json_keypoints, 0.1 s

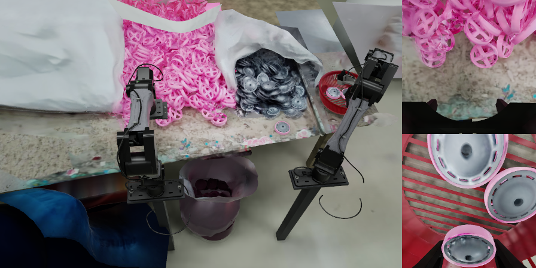R 323 -558 37, -3 2 -100, 50 -87 -3, 64. L 240 310 139, 33 1 -94, 0 -100 -1, 84. Camera -520 193 1064, 58 -6 -81, -9 -100 0
{"right": {"points": [326.6, -559.9, 157.1, 302.4, -521.8, 38.3, 344.2, -594.3, 36.1]}, "left": {"points": [200.3, 309.2, 252.2, 239.6, 258.1, 138.4, 239.5, 362.1, 139.2]}}

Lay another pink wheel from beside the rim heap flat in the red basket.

{"right": {"points": [328.2, -560.7, 154.4, 307.9, -528.2, 35.0, 344.2, -591.0, 33.8]}, "left": {"points": [200.4, 309.2, 252.3, 239.9, 257.7, 138.6, 239.7, 362.7, 139.4]}}
